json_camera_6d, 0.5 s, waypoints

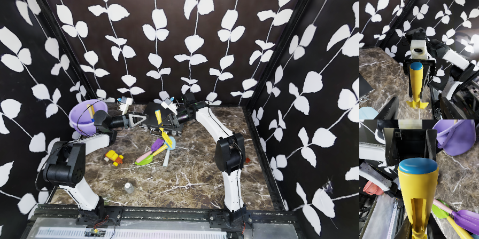R -90 27 793, -94 34 7, 0 -19 98, 19. L -171 -10 775, 99 -16 4, 7 17 -98, 56. Camera 875, 2 -64 -77
{"right": {"position": [-0.090, 0.027, 0.793], "rotation": [-0.352, -0.919, -0.177, 0.005, -0.190, 0.982], "gripper": 0.019}, "left": {"position": [-0.171, -0.010, 0.775], "rotation": [-0.153, -0.972, -0.178, 0.067, 0.169, -0.983], "gripper": 0.056}}

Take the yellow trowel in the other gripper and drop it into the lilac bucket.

{"right": {"position": [-0.089, 0.026, 0.790], "rotation": [-0.351, -0.920, -0.176, 0.010, -0.191, 0.982], "gripper": 0.000}, "left": {"position": [-0.164, -0.011, 0.776], "rotation": [-0.152, -0.972, -0.178, 0.068, 0.169, -0.983], "gripper": 0.057}}
